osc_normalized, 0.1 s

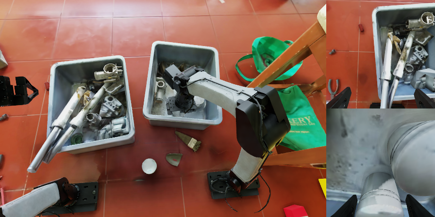R 294 -126 44, -6 -1 -100, 6 -100 1, 75. L 272 357 310, 43 -1 -90, 3 -100 2, 95. Camera 40 -2 719, 38 -7 -92, -8 -100 5

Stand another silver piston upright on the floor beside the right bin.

[0.000, 0.000, 0.000, 0.002, -0.003, -0.002, 0.25, 0.000, 0.000, 0.000, 0.000, 0.000, 0.000, -1.00]
